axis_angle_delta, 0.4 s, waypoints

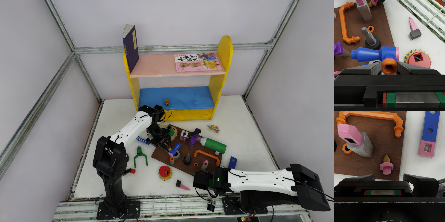R 108 -162 51, 36 -15 -92, -35 -94 1, 55. L 242 55 162, -33 -48 -82, -75 65 -8, 22. Camera -118 62 877, 65 -1 -76, -3 -100 -2

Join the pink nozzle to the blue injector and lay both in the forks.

right position: 1.6 0.0 -1.5; rotation: 0.68 -0.55 0.48 1.0; gripper: 5.6
left position: 0.0 0.0 0.0; gripper: 1.1
